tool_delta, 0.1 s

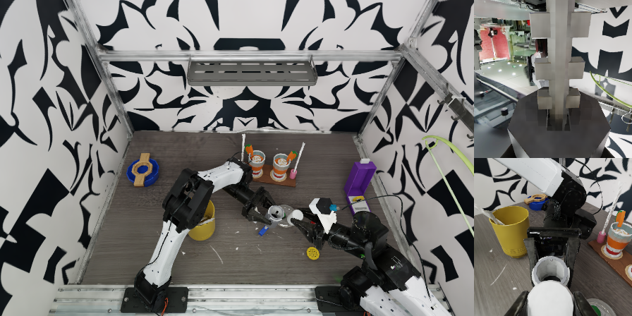R 182 649 321, -79 25 56, 58 0 81, 35. L 124 726 362, 78 6 -63, 63 0 78, 48. Camera 883, 1 77 64, 100 -1 0

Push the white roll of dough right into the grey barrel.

R505503505498502500498 L500500500500500500457
